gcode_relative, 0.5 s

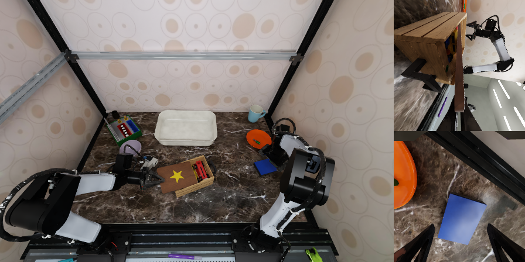R 339 -453 55, 10 -16 -98, -83 -55 1, 91. L 223 93 104, -4 -98 -20, 6 -20 98, 5. Camera -58 -53 795, 64 -2 -77, -1 -100 1

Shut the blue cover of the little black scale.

T1 G91 G1 X-0.7 Y-6.0 Z-9.2 A-1.3 B-0.8 C-9.7 S91.6
T2 G91 G1 X-0.3 Y-0.1 Z-0.1 A0.0 B0.0 C0.0 S0.0
